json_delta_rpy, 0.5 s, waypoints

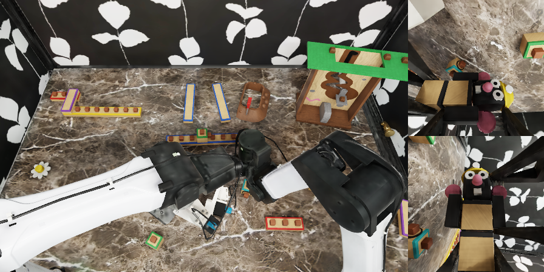R 263 64 113, -15 99 -5, -9 4 100, 31. L 207 95 138, 32 25 -91, -80 59 -12, 64. Camera 1 5 712, 53 1 -85, 0 -100 -1

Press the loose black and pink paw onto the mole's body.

{"right": {"position": {"x": -3.2, "y": 3.8, "z": 31.1}, "rotation": {"roll": 4.0, "pitch": -5.4, "yaw": 1.4}, "grip": 0.00}, "left": {"position": {"x": -9.1, "y": -0.2, "z": -24.4}, "rotation": {"roll": 0.9, "pitch": 3.4, "yaw": 0.0}, "grip": 0.25}}
